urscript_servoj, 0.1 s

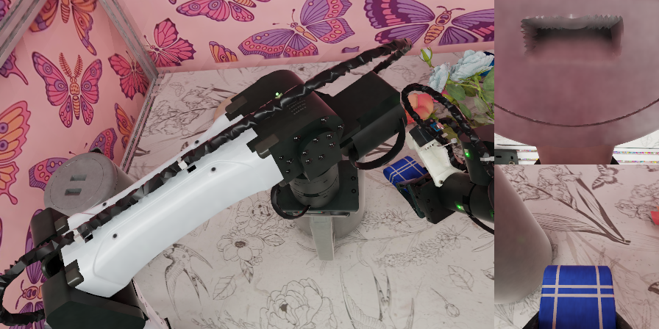R joints 28 81 43 -4 -10 -3, 330 -99 107, 56 49 -66, 60 -79 -8, 51. L joints -53 103 108 -89 -9 -54, 228 47 216, 17 0 -98, 3 -100 0, 34. Camera -2 4 700, 50 27 -82, 14 -96 -23
servoj([0.4809, 1.4131, 0.7460, -0.0649, -0.1800, -0.0604]) # right
rq_move(113) # right
servoj([-0.9221, 1.7968, 1.8843, -1.5566, -0.1484, -0.9404]) # left
rq_move(160) # left

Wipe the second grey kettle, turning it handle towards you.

servoj([0.4503, 1.3803, 0.8808, -0.3030, -0.2653, -0.1707]) # right
rq_move(226) # right
servoj([-0.9250, 1.7967, 1.8682, -1.5619, -0.1433, -0.9174]) # left
rq_move(255) # left
